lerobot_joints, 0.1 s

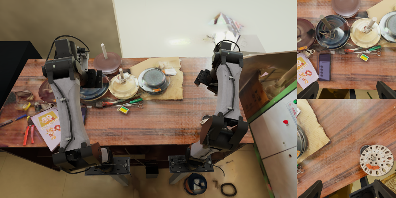R joints -14 86 94 -85 2 21, 280 -273 241, 20 -6 -98, -57 -82 -6, 84. L joints 12 76 100 -85 6 10, 273 244 323, 49 1 -87, 1 -100 0, 92. Camera -165 12 898, 52 -2 -86, -3 -100 0
{"right_j1.pos": -14.3, "right_j2.pos": 85.9, "right_j3.pos": 93.6, "right_j4.pos": -85.2, "right_j5.pos": 1.5, "right_j6.pos": 21.0, "right_grip.pos": 91, "left_j1.pos": 12.2, "left_j2.pos": 76.0, "left_j3.pos": 99.9, "left_j4.pos": -84.6, "left_j5.pos": 6.2, "left_j6.pos": 10.0, "left_grip.pos": 100}

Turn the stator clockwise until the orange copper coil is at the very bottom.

{"right_j1.pos": -14.6, "right_j2.pos": 89.1, "right_j3.pos": 91.2, "right_j4.pos": -85.0, "right_j5.pos": 5.7, "right_j6.pos": 35.9, "right_grip.pos": 87, "left_j1.pos": 12.2, "left_j2.pos": 76.0, "left_j3.pos": 99.9, "left_j4.pos": -84.6, "left_j5.pos": 6.2, "left_j6.pos": 10.0, "left_grip.pos": 100}
